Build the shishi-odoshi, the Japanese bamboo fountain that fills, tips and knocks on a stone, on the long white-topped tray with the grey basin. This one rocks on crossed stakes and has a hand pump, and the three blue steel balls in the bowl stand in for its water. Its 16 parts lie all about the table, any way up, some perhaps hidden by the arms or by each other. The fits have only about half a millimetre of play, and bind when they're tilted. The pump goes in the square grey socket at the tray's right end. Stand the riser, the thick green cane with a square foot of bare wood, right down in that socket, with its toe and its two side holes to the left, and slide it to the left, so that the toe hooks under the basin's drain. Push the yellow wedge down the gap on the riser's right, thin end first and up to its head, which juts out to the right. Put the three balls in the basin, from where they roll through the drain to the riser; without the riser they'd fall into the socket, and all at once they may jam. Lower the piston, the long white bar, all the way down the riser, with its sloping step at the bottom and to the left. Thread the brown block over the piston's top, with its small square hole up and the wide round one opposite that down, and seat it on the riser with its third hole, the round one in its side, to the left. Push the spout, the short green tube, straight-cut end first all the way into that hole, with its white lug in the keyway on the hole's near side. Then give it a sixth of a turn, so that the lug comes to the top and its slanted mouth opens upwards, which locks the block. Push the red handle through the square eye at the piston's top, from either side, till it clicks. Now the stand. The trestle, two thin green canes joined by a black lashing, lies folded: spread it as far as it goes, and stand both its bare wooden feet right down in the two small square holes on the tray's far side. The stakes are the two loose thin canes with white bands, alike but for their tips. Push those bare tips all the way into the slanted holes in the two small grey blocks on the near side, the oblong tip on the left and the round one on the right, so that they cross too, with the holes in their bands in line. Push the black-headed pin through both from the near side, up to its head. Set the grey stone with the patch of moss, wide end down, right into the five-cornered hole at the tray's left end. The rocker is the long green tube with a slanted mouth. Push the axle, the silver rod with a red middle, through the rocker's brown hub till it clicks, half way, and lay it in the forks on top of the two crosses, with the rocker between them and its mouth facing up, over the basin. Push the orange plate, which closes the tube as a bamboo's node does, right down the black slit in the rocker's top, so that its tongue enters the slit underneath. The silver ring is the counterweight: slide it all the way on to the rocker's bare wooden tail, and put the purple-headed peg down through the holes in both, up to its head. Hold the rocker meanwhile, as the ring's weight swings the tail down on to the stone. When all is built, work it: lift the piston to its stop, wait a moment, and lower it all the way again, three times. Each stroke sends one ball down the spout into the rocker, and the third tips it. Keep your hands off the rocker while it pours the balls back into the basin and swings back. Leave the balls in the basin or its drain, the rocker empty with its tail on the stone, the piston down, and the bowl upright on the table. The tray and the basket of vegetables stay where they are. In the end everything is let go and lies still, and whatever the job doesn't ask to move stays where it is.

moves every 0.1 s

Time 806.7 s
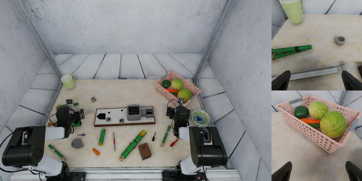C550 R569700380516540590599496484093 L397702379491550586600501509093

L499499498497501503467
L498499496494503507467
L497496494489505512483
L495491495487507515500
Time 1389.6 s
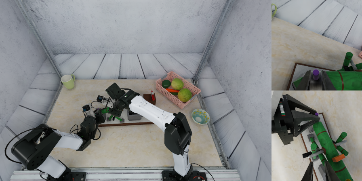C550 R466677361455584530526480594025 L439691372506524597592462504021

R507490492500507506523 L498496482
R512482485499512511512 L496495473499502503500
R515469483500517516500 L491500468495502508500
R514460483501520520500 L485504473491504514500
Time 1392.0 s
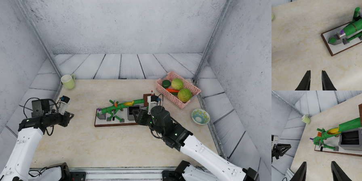C550 R500656344437534570567570526042 L409674353524576561593499464021

R521494519495516526500 L502503499
R523495519495515527500 L500502499
R523493519496515527500
R523493519497514528500
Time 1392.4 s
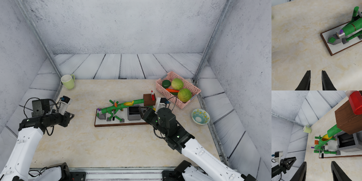C550 R506659349442528577555583511042 L409674353525576560593498464021

R523492518498514528500
R524493519498514528500
R523492518499513527500
R516489513501509522500
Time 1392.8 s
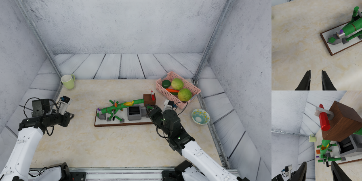C550 R514661355450519584533594498042 L409674353525576560593498464021

R513489511502507519500
R512489510502506517500
R514491511502507516500
R512494510501506514500
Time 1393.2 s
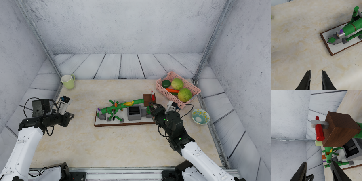C550 R518660358453512588518598496042 L409674353525576560593498464021

R508495507501504510500
R508495506501504509500
R508495506502504509500
R510497507501504509500
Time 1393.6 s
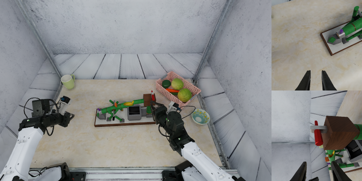C550 R520660359455509589510599495042 L409675353525576560593498464021

R511498508501504509500
R509496506501503507500
R505495504502502505500
R502495502502501503500
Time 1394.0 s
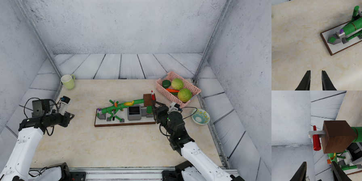C550 R522660360457508590505600494042 L409675353525576560593498464021

R502496502502501502500
R502498502
R502498502
R503499502
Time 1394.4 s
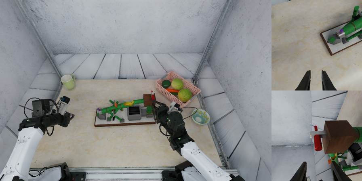C550 R522660361457506590504600495042 L409675353525576560593498464021

R502499501
R502499501
hold
hold
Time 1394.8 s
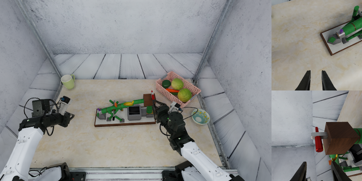C550 R522659361458505590503600496042 L409675353525576560593498464021

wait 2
R500501503
R500501506
R500500509
R499497510
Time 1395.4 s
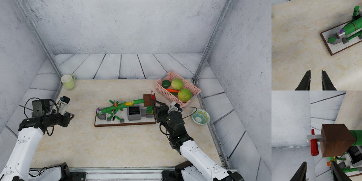C550 R523662363458508590504600493042 L409675353525576560593498464021

R499493510
R498489508503500501500
R498485509504500501500
R498483510504500502500
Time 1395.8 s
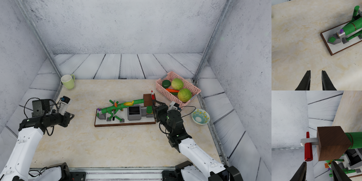C550 R523664364458510590505600492042 L409675353525576560593498464021

R498482511504500502500
R498483508504500502500
R500484506504500501500
R501484506504501501500
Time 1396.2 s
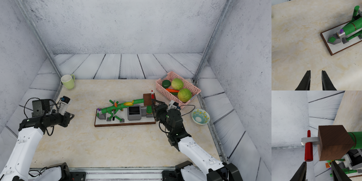C550 R522664366456509589504600492042 L409675353525576560593498464021

R501484506504501501500
R501484506503502501500
R501484506503502501500
R501485506503502501500
R501485506504502501500
R501485506504502501500
R501485506504502501500
R501485506504502501500
R501485506504502501500
R501485506504502501500
R501484507504502501484
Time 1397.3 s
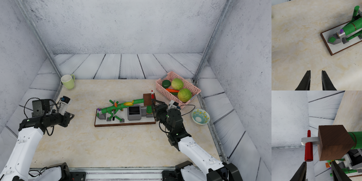C550 R522663366456508589504600493039 L409675353525576560593498464021

R501483508503502501484
R501485509502503501491
R502489509501503501500
R502489509501503501500
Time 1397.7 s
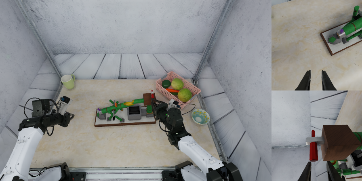C550 R521662366456507589503600494027 L409675353525576560593498464021

R502489508501503501500
R502489510502503501500
R502489512502503501500
R502489515502503500500
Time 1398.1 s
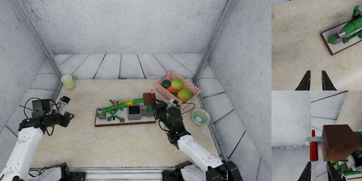C550 R521662367456507589503600494027 L409675353525576560593498464021

R502489517502503500500
R502490516
R502491515
R502492508
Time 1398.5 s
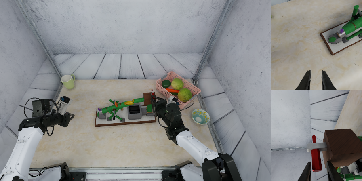C550 R521661372457507590503600493027 L409675353525576560593498464021

R501491506
R501488503
R501483503503501501500
R501475502503501501500
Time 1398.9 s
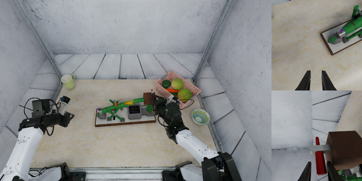C550 R521659373457506590502600495027 L409675353525576560593498464021

R501471501
R502464499
R502457498
R502450497504500501500
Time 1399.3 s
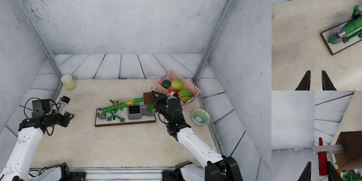C550 R521652374458507590503600494027 L409675353525576560593498464021

R502449496504500501500
R502449496503500500500
R502447495503500500500
R502444494504500501500
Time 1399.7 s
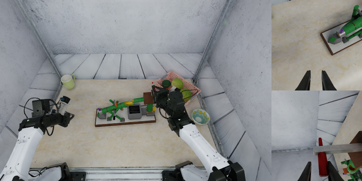C550 R521643374458510590504600491027 L409675353525576560593498464021

R503441493506500501500
R503439493507500501500
R503438493507500501500
R502444493507500501500
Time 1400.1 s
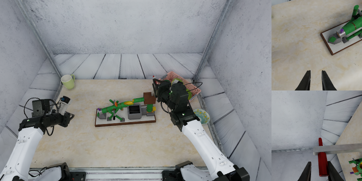C550 R521629374458508590503600493027 L409675353525576560593498464021

R502452493506500501500
R501465495504500500500
R501474496
R501478496503500500500
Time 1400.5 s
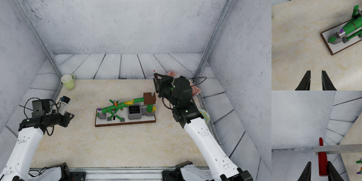C550 R522621374458506591502600495027 L409675353525576560593498464021

R501480495504500500500
R501481495505500500500
R501482495505500501500
R501482495505500501500
R501482495505500501500
R501482495505500501500
